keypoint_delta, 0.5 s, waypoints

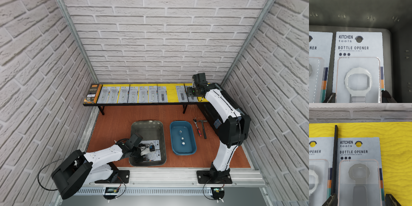R 280 660 631, 1 77 64, 100 -2 1, 60. L -41 863 248, 58 82 4, 9 -1 -100, 50. Camera 886, 1 78 63, 100 -1 0

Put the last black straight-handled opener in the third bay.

R493453446502498499493499501 L503444503500499509497499500
